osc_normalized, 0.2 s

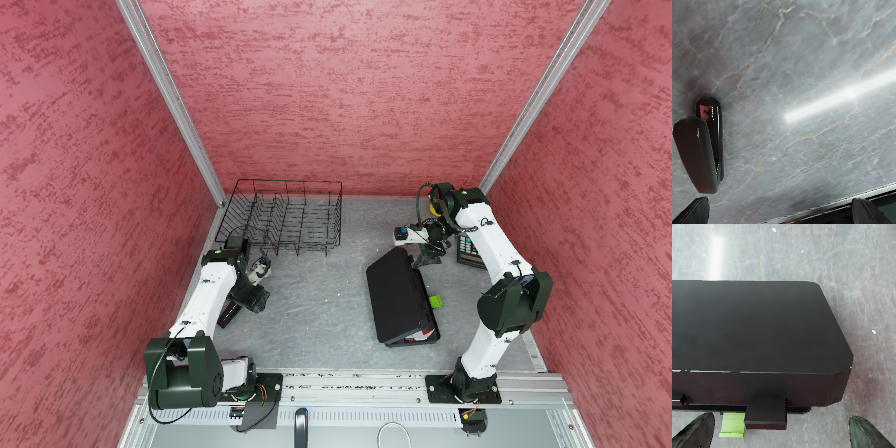R 326 -178 205, -4 40 -92, 100 9 -1, 79. L 207 313 114, 1 -1 -100, -42 -91 0, 80. Camera -113 58 898, 62 0 -78, 1 -100 1

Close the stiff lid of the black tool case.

[-0.017, 0.009, -0.009, 0.008, -0.005, 0.000, -0.47, 0.000, 0.000, 0.000, 0.000, 0.000, 0.000, -0.60]
